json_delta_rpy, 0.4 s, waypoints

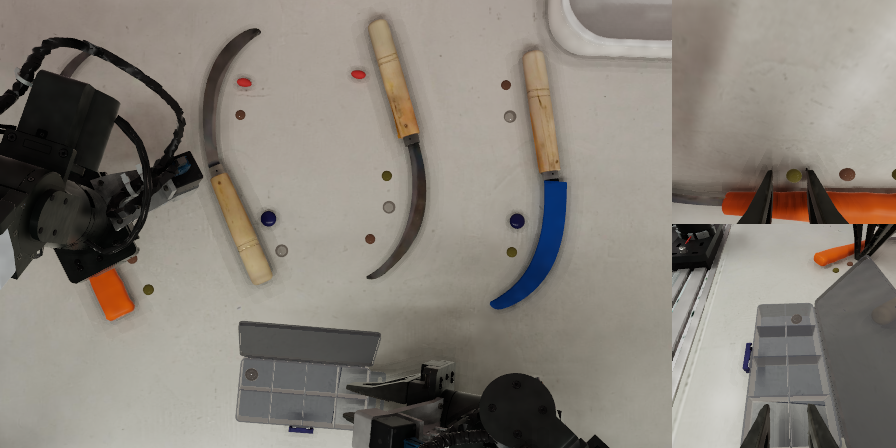R 141 -45 33, 9 88 -47, 100 -9 3, 25. L 320 211 15, 0 2 -100, -89 -46 0, 24. Camera 277 0 676, 7 -3 -100, 0 -100 4

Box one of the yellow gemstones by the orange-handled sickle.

{"right": {"position": {"x": 0.2, "y": 0.4, "z": 0.1}, "rotation": {"roll": -0.5, "pitch": 0.4, "yaw": -0.2}}, "left": {"position": {"x": -1.6, "y": -1.7, "z": -0.8}, "rotation": {"roll": -0.7, "pitch": 0.3, "yaw": 0.2}}}
